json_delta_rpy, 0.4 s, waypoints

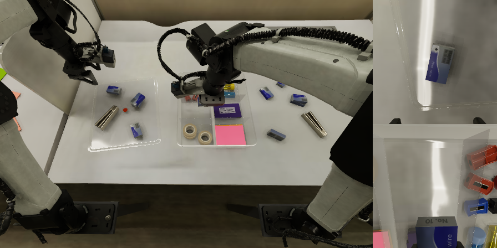R 347 -57 91, 13 9 -99, 99 4 14, 28. L 438 323 107, 6 -15 -99, -100 -3 -6, 59. Camera 51 1 548, 42 1 -91, 1 -100 -1

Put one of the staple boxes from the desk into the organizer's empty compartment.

{"right": {"position": {"x": 15.2, "y": 48.7, "z": 1.3}, "rotation": {"roll": 1.6, "pitch": -4.0, "yaw": -1.5}, "grip": 0.15}, "left": {"position": {"x": 11.2, "y": -7.0, "z": -26.1}, "rotation": {"roll": 1.7, "pitch": 4.2, "yaw": -12.3}, "grip": 0.61}}
